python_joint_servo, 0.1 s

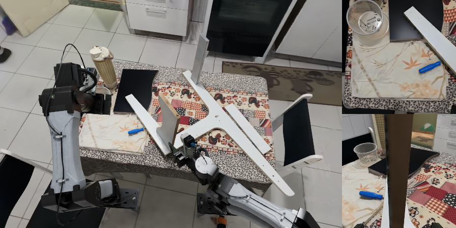R joints 56 36 10 17 19 7, 202 -25 167, 78 60 -16, 60 -80 -7, 60. L joints 12 76 98 -83 5 12, 274 272 298, 49 1 -87, -2 -100 -2, 92. Camera -103 -14 925, 49 2 -87, 6 -100 1
right.servo_j([0.978, 0.626, 0.167, 0.297, 0.325, 0.119])
right.gripper.move(0.060)
left.servo_j([0.207, 1.324, 1.708, -1.450, 0.093, 0.206])
left.gripper.move(0.092)

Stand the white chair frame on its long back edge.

right.servo_j([0.943, 0.756, 0.202, 0.389, 0.268, 0.111])
